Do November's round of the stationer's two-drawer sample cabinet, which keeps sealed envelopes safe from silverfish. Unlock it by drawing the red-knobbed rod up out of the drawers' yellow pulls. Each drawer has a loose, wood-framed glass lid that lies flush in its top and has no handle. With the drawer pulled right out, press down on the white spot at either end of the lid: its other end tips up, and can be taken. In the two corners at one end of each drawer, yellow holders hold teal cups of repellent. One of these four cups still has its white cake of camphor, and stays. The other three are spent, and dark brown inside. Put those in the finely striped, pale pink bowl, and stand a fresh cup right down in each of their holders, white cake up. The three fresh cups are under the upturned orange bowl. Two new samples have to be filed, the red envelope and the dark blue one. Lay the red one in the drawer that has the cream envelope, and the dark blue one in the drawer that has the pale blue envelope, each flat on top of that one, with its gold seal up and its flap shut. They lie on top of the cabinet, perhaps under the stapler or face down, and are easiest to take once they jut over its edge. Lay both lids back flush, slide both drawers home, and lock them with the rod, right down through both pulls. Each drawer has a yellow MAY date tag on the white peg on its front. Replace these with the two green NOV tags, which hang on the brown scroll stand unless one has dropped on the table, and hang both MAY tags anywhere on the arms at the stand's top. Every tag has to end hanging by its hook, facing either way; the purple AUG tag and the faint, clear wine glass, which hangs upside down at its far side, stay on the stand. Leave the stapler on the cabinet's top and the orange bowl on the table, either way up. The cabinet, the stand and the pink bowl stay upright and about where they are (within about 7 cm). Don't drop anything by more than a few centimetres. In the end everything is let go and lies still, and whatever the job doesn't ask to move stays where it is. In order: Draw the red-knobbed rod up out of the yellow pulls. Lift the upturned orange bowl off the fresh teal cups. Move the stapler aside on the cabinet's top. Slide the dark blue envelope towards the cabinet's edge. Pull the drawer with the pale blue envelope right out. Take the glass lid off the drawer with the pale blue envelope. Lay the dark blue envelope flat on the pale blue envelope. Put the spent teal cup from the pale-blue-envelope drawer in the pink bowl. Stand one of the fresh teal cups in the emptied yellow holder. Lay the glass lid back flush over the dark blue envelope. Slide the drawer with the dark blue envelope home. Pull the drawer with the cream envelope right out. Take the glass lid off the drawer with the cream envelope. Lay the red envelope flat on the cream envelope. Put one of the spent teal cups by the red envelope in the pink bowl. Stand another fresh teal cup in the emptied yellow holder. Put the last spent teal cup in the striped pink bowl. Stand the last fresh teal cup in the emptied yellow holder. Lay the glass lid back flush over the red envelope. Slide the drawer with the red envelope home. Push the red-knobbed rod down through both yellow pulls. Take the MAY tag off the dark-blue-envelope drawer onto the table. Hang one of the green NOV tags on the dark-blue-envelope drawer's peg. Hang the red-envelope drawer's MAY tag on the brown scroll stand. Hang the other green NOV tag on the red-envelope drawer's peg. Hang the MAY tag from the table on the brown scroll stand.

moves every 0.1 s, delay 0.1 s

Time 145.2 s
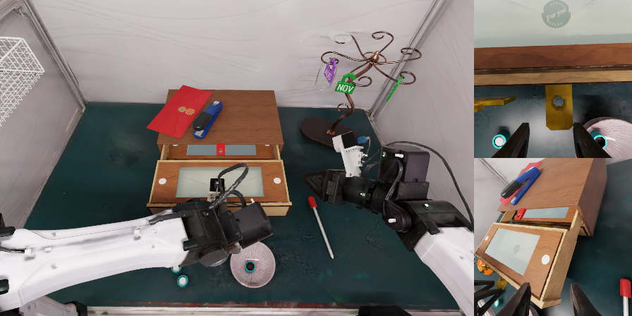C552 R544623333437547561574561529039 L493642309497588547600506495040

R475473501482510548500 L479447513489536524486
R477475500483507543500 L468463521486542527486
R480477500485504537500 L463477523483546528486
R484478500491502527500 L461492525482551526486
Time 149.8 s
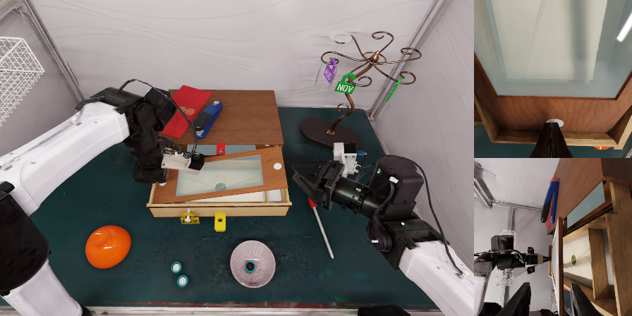C552 R535618332423523560529596501039 L457639337502600505502505400000

L498511490495500502500
L498511490495500502500
L498511490495500503500
L498511490495500503500
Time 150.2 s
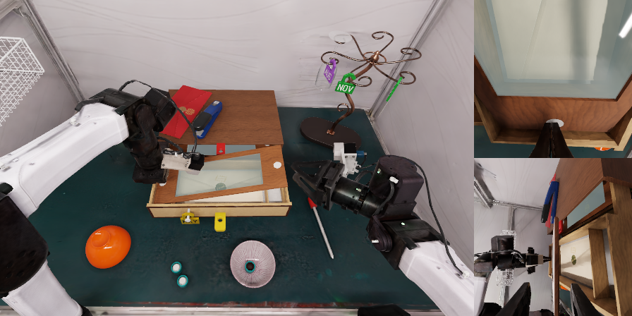C552 R535618332423523560529596501039 L457639337503600506502505400000

L497511490494500503500
L496511491494499503500
L497511490494499503500
L497511490494500503500
L497511490494500503500
R496500505502501501500 L497511490494500503500
R492500510503502502500 L497511490494500503500
R486505515502502502500 L497511490494500503500
R481512518 L497511490494500503500
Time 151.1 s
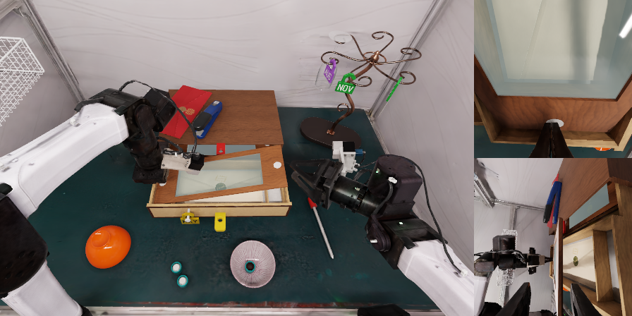C552 R533617333422521559528596503039 L457639337503600506502506400000

R482513517499502501500 L497511490494500503500
R484510516499503501500 L497511490494500503500
R489505514500503501500 L497511490494500503500
R491502512501503501500 L497511490494500503500
